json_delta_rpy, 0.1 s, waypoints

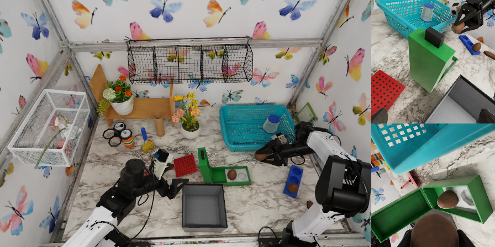R 320 -256 135, 19 75 -63, -44 -51 -74, 41. L 214 91 203, 46 -81 -36, -78 -56 28, 91. Camera -132 63 886, 65 -1 -76, -2 -100 -1

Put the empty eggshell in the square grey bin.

{"right": {"position": {"x": 2.6, "y": 21.0, "z": 18.9}, "rotation": {"roll": 5.4, "pitch": -5.1, "yaw": 1.5}, "grip": 0.39}, "left": {"position": {"x": -0.9, "y": -0.2, "z": 2.6}, "rotation": {"roll": -0.1, "pitch": -0.3, "yaw": -0.4}, "grip": 1.00}}
